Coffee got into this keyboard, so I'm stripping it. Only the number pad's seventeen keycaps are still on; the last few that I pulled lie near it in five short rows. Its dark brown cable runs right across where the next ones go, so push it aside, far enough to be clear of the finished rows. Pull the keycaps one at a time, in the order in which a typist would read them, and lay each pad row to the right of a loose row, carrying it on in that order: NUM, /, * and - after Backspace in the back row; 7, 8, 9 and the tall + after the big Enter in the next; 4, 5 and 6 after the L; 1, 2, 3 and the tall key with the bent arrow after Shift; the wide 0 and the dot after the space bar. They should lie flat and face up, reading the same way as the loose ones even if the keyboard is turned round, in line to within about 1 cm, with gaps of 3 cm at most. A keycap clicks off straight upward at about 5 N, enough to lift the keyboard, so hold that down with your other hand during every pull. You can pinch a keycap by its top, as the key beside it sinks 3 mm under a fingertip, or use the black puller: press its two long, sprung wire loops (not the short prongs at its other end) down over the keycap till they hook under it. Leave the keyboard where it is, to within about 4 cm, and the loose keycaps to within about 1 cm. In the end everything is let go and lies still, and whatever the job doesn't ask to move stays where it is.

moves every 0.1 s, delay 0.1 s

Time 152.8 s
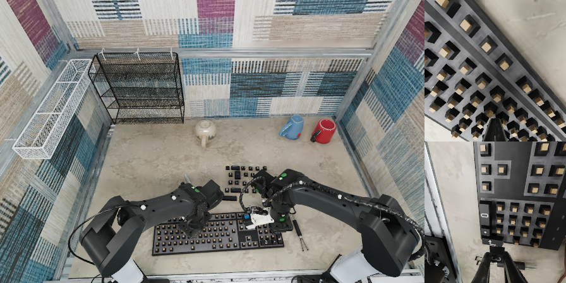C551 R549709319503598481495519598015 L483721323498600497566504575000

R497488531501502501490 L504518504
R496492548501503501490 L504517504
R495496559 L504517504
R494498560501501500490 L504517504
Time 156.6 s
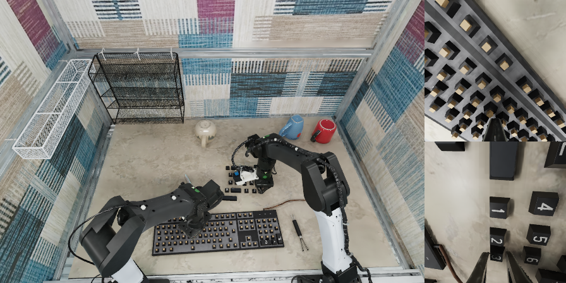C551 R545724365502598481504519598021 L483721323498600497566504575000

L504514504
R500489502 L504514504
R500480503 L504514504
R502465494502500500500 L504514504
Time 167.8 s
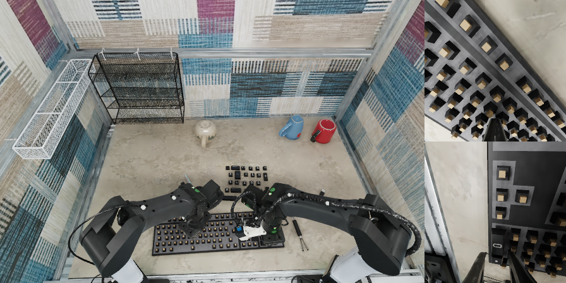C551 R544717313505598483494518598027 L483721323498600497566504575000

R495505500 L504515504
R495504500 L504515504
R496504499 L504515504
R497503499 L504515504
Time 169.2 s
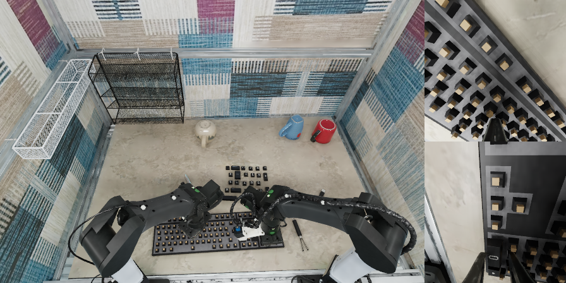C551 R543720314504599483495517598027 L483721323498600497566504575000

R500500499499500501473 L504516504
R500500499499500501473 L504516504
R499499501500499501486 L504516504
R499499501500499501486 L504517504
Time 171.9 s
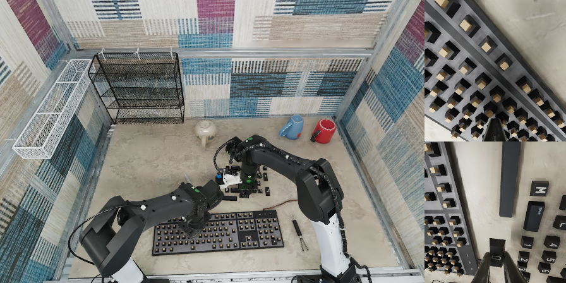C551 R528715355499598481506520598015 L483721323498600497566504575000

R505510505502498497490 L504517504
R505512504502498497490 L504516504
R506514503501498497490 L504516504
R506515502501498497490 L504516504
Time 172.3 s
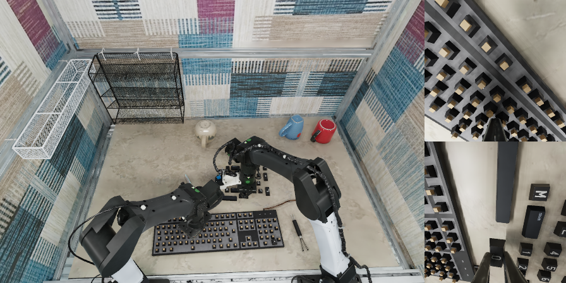C551 R527717356498598481505519598015 L483721323498600497566504575000

R505515502501499497490 L504516504
R504513502501499497490 L504516504
R503511502501499497490 L504516504
R504510501501499497490 L504516504
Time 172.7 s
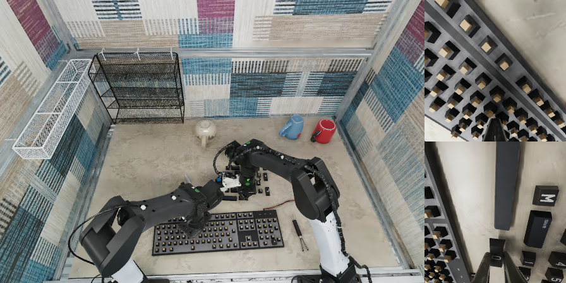C551 R527721356498598481505519598015 L483721323498600497566504575000

R505508501501499497490 L504516504
R505506501501499497490 L504516504
R505504502501499497490 L504516504
R505503501501499497490 L504516504
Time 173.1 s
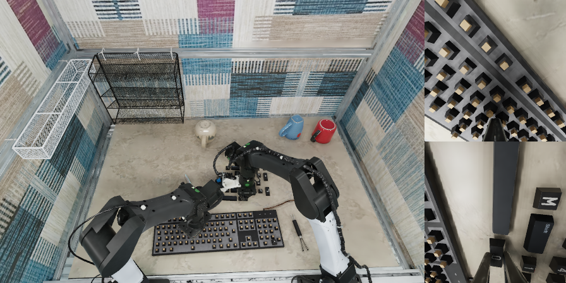C551 R527722356498598481505519598015 L483721323498600497566504575000

R506503501500499496490 L504515504
R506504501500499496490 L504515504
R506503501500500497490 L504515504
R505501501 L504515504
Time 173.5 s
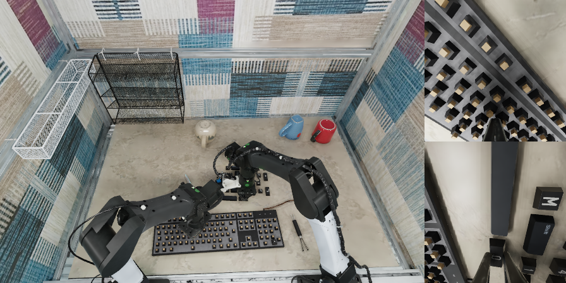C551 R527723356499598481505519598015 L483721323498600497566504575000

R503499500 L504516504
R502499500 L504516504
R502499500500499498514 L504516504
R502499500500499499507 L504516504
R501499500500500499505 L504516504
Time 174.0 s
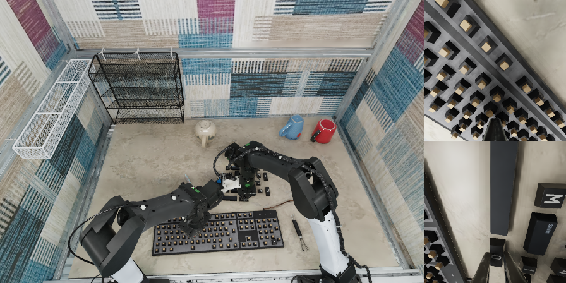C551 R528724356501598481505519598020 L483721323498600497566504575000

L504516504
R498499500 L504516504
R498499501 L504516504
R498499501 L504515504
R498490503 L504515504
R498480504 L504515504
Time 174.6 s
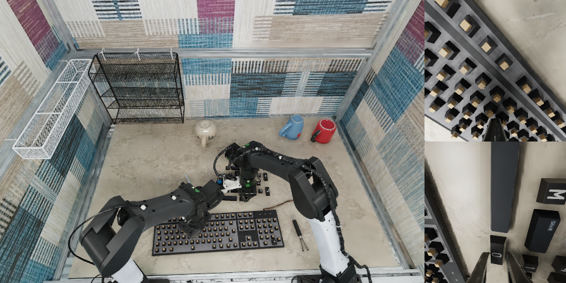C551 R529724356502598481505519598021 L483721323498600497566504575000

R502467495500500501500 L504515504
R508459483 L504516504
R521461457499497500506 L504516504
R531462439501496501506 L504516504
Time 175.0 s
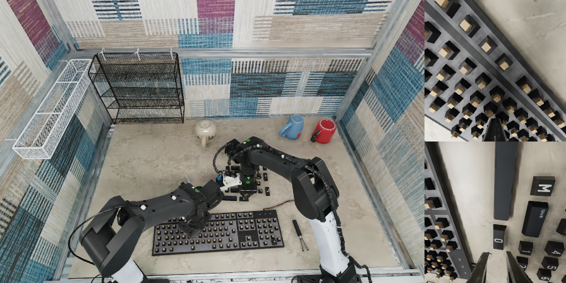C551 R530717355503598481505519598022 L483721323498600497566504575000

R537474424501495501500 L504516504
R533486426502494502500 L504516504
R530498430503495503500 L504515504
R529504433503496503500 L504516504
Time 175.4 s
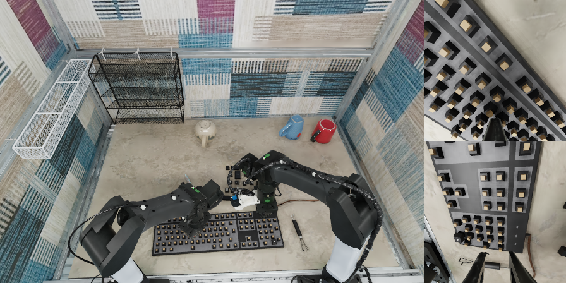C551 R543709331505598479500521598027 L483721323498600497566504575000

R521506449503498504500 L504516504
R512507465503499504500 L504516504
R502510485503501504500 L504515504
R498514493502501503500 L504515504
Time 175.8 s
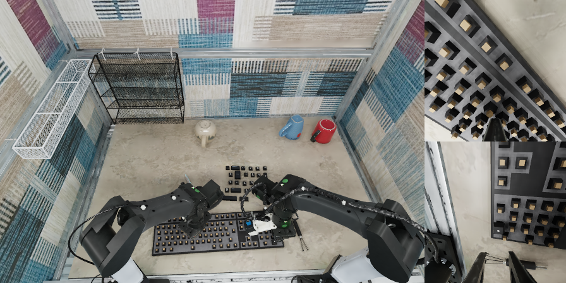C551 R551710315506598481495520598027 L483721323498600497566504575000

R495515498502502503500 L504515504
R495515499502502503500 L504515504
R495515499501501503500 L504516504
R496515499 L504516504
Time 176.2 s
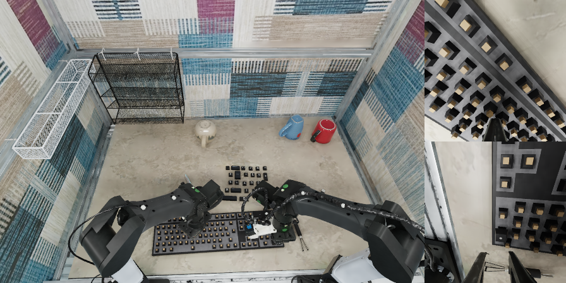C551 R552714313505598482495518598027 L483721323498600497566504575000

R496513499 L504516504
R496512499 L504516504
R497510499 L504516504
R497510499 L504516504
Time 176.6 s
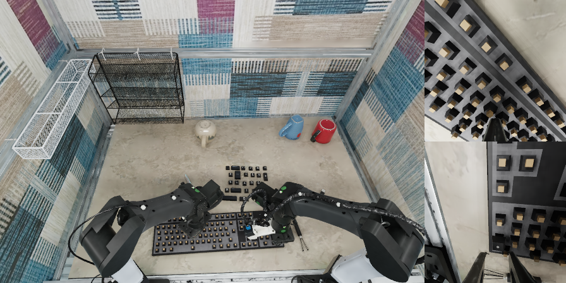C551 R551716314504598482495518598027 L483721323498600497566504575000

R498509498 L504516504
R498508498 L504515504
R499506497 L504515504
R499505497 L504515504
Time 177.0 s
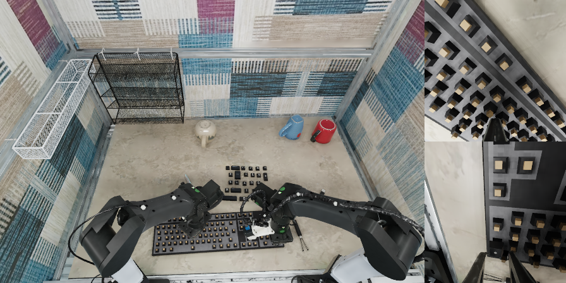C551 R551718314504598483495518598027 L483721323498600497566504575000

R499504497 L504515504
R499504497 L504515504
R499504497 L504515504
R499503497 L504516504
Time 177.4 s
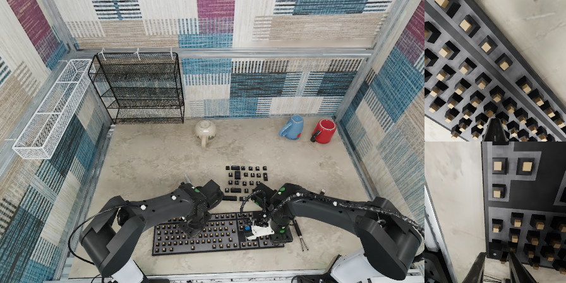C551 R551719314504598483495518598027 L483721323498600497566504575000

R499502498 L504516504
L504516504
L504516504
L504516504
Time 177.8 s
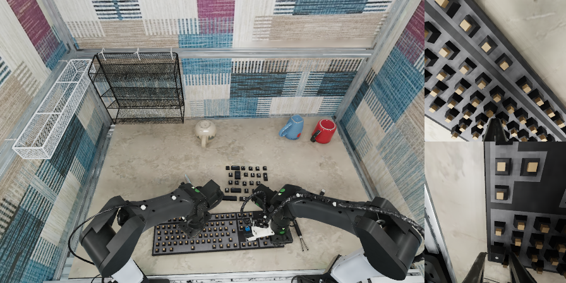C551 R550720314503598482495518598027 L483721323498600497566504575000

L504516504
L504515504
R500500500500500500473 L504515504
R500500500500500500473 L504515504
R501500499500500500486 L504516504
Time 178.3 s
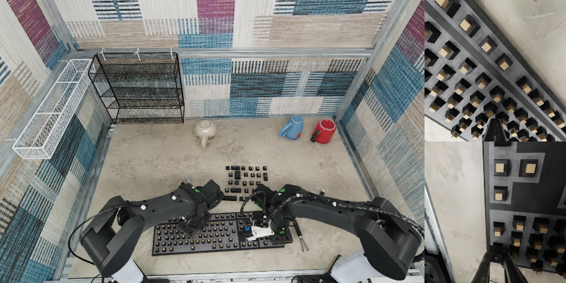C551 R550720314503598482495518598015 L483721323498600497566504575000

R501500499500500500486 L504516504
R501500499500500500486 L504516504
R500495501 L504516504
R500490502 L504516504
R500482502 L504516504
R500473502 L504516504
R500466502 L504516504
R500463502 L504517504
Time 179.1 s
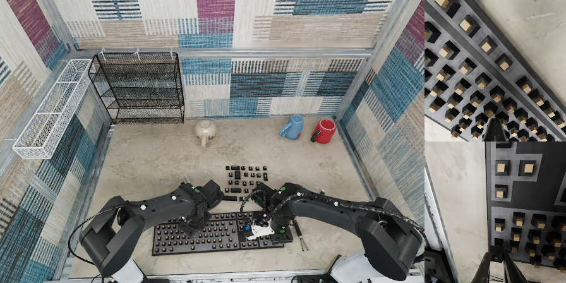C551 R550716314503598482495518598015 L483721323498600497566504575000

R502468500 L504517504
R503473498 L504517504
R502480504 L504517504
R499485512500501499490 L504517504
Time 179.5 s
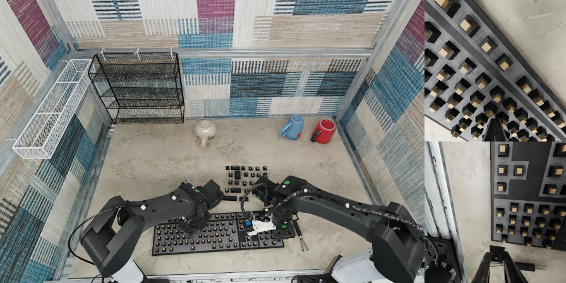C551 R550709314503598482495518598015 L483721323498600497566504575000

R493489530500502500490 L504517504
R489493545500503499490 L504517504
R487497555 L504517504
R486499557501501500490 L504517504
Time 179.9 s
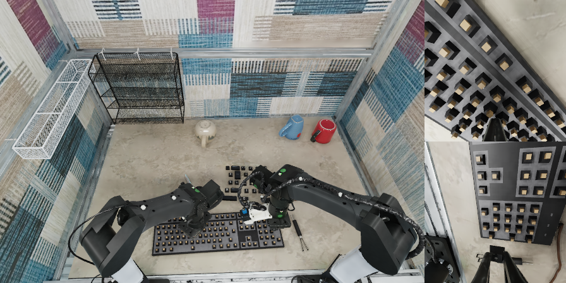C551 R547706323502598481500519598015 L483721323498600497566504575000

R488502556501500500490 L504517504
R489504557501500500490 L504517504
R489508556500500499490 L504517504
R489511556500500499490 L504517504
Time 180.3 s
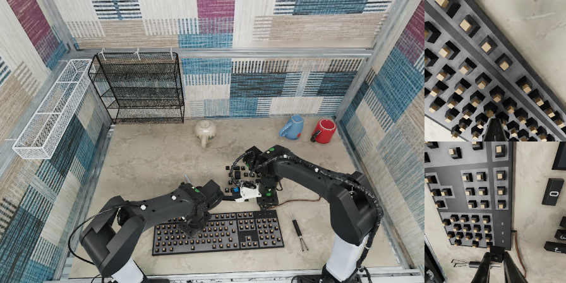C551 R541708342500598481504519598015 L483721323498600497566504575000

R493515543 L504517504
R497517531500499498490 L504517504
R502515515 L504517504
R502513511 L504517504
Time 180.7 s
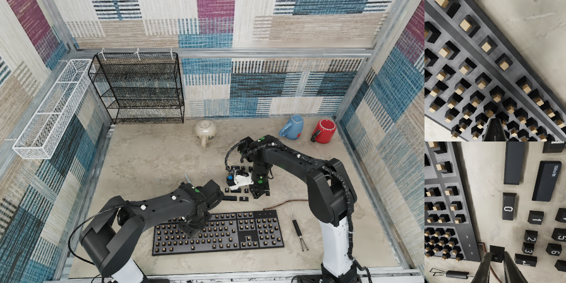C551 R538715354501598480506520598015 L483721323498600497566504575000

R502511509503498500490 L504517504
R503513508503498500490 L504517504
R504515505 L504517504
R504515505 L504517504
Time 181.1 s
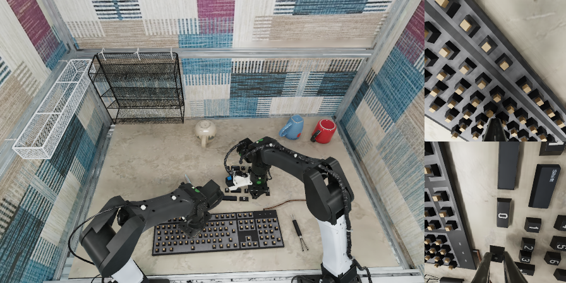C551 R537717355500598481505519598015 L483721323498600497566504575000

R503514505 L504516504
R502514504 L504516504
R502512503 L504516504
R502511503 L504516504
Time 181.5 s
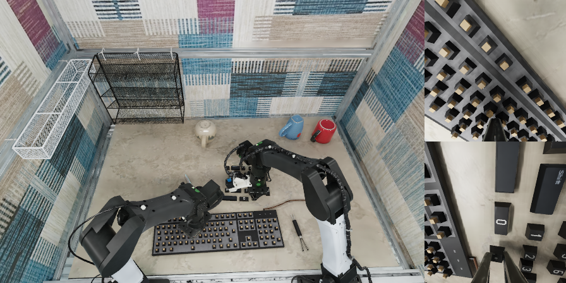C551 R537720355500598481505519598015 L483721323498600497566504575000

R503508503 L504516504
R503507503 L504516504
R504505503 L504516504
R504505502 L504516504
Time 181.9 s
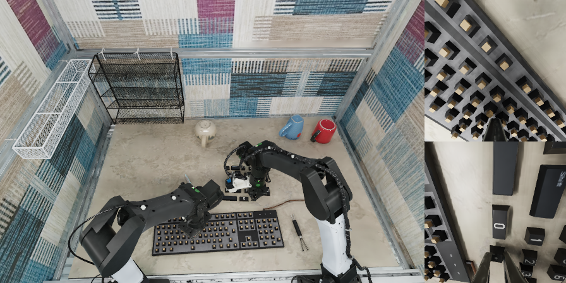C551 R537722356499598482505518598015 L483721323498600497566504575000

R504505502 L504516504
R504505502 L504516504
R504504502 L504516504
R503502502 L504516504
L504515504
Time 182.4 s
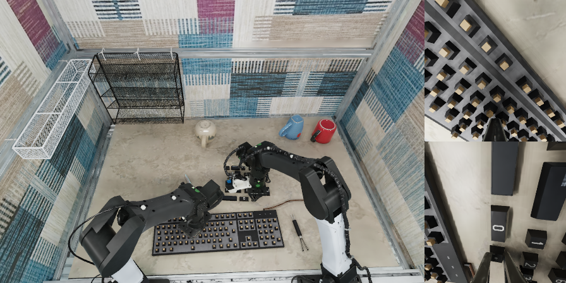C551 R537723356500598482505518598015 L483721323498600497566504575000

L504515504
L504515504
L504515504
R500499500500501500514 L505500504
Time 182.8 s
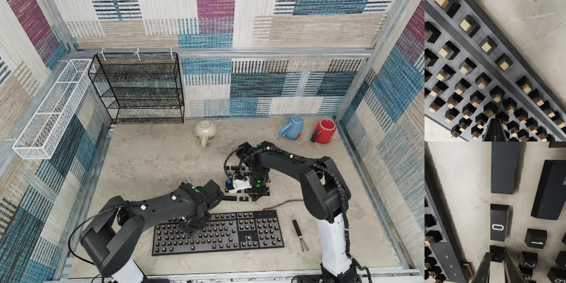C551 R538723356501598482504518598015 L483721323498600497566504575000

R500499500500501500507 L505485504501501499500
R500490502500501500505 L505470504
R500481503 L506457505502502498500
R509451505500505499500 L503449502502501498500
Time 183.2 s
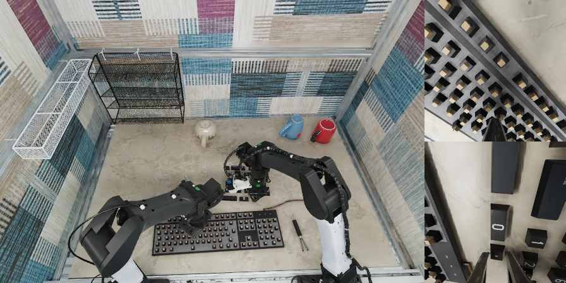C551 R538723356501598482504518598021 L484718324498600497566504575000

R518424506502510498500 L498447496
R545424506504523496519 L491451490501501499540
R568432503506535495519 L487456485500501500540
R584456501506543494510 L483463482500501500525
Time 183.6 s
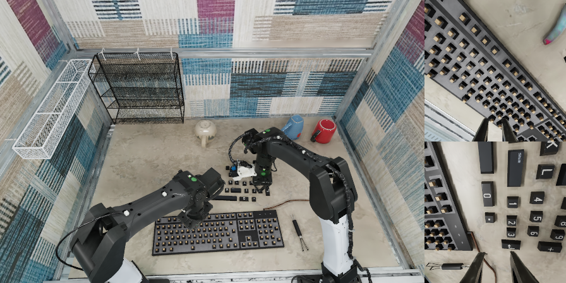C551 R541710360500599484511516598030 L484705324500600499566501575015

R587478502506546493500 L484466482
R583493503506546494500 L485473484
R579496509509546496500 L487478486
R560494512511537497500 L492484492
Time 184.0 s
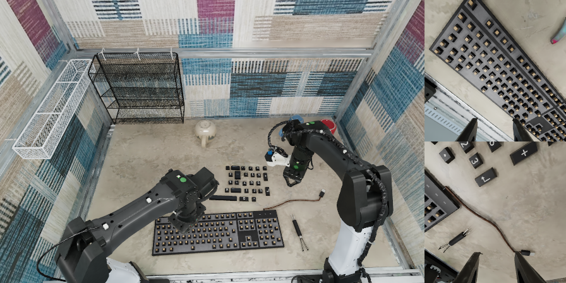C551 R573700361501599488559509580040 L479696318499600498567502575039

R541491512511528498500 L497489496
R518491509509516499500 L500492499
R504492506507508500500 L502493501
R500492504505504500500 L502493501
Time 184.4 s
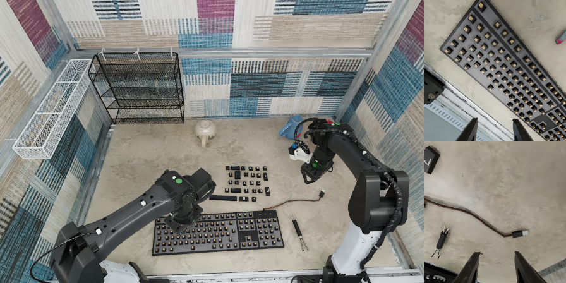C551 R588701363501600493579504561040 L477694316498600498566503575039

R498491503505503500500 L502493501
R498491503505503500500 L502493501
R499490503505502500500 L502494502
R499491502504502500500 L502496501
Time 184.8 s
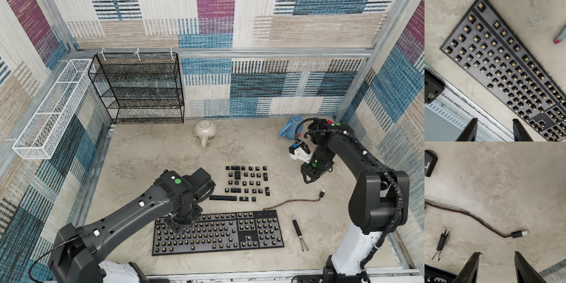C551 R588700364501600495580503560040 L477693316499600499567502574039

R499495501
hold
hold
hold
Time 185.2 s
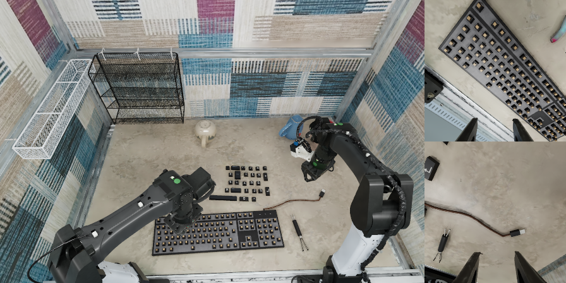C551 R588698364500600498581501558040 L477692317500600499567501574039

hold
hold
hold
hold
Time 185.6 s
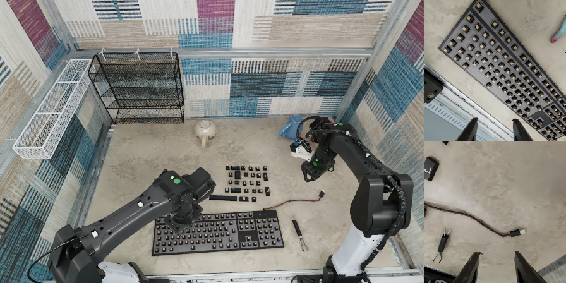C551 R588699364501600498581501558040 L477692317500600499567501574039

hold
hold
hold
hold
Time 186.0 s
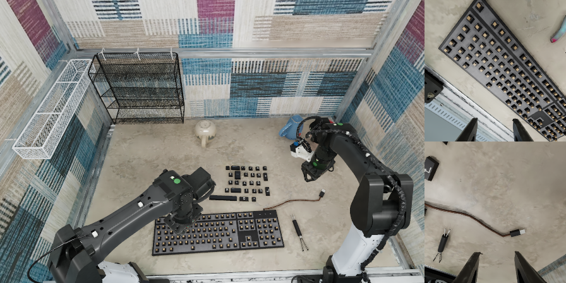C551 R588699364501600498581501558040 L477692317500600499567501574039

hold
hold
hold
